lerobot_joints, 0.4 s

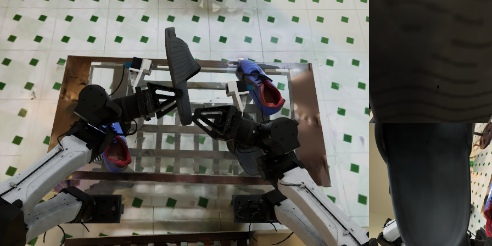R joints 23 52 20 41 -50 85, 206 -51 272, 28 95 9, 20 3 -98, 95. L joints -28 72 35 41 49 -82, 249 -2 284, 21 -98 4, -20 0 98, 77. Camera -7 -10 850, 32 -1 -95, 0 -100 1
{"right_j1.pos": 22.7, "right_j2.pos": 52.5, "right_j3.pos": 19.6, "right_j4.pos": 40.6, "right_j5.pos": -50.2, "right_j6.pos": 85.5, "right_grip.pos": 100, "left_j1.pos": -28.5, "left_j2.pos": 71.9, "left_j3.pos": 34.7, "left_j4.pos": 40.8, "left_j5.pos": 49.4, "left_j6.pos": -81.9, "left_grip.pos": 81}

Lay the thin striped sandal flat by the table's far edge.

{"right_j1.pos": 26.5, "right_j2.pos": 56.0, "right_j3.pos": 21.4, "right_j4.pos": 41.4, "right_j5.pos": -46.3, "right_j6.pos": 84.7, "right_grip.pos": 100, "left_j1.pos": -28.5, "left_j2.pos": 71.9, "left_j3.pos": 34.7, "left_j4.pos": 40.8, "left_j5.pos": 49.4, "left_j6.pos": -81.9, "left_grip.pos": 39}
